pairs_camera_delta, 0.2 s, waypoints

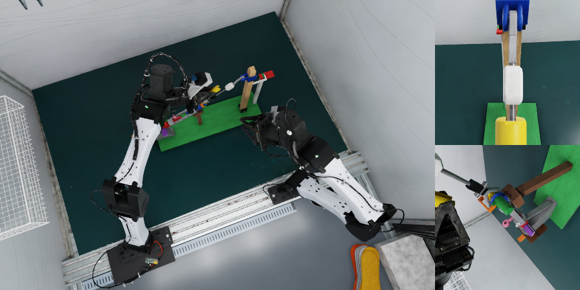R 84 -65 858, -73 -32 60, 23 72 66, 31. L -21 -173 894, 87 -22 45, 34 92 -21, 16. Camera 1093, 0 -25 -97

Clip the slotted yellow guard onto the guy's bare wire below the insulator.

R: position x=+0 y=+0 z=+0 rotation rx=+0.0 ry=+0.0 rz=+0.0 | L: position x=+4 y=+0 z=+1 rotation rx=+0.9 ry=-0.1 rz=-0.4 grip=-16
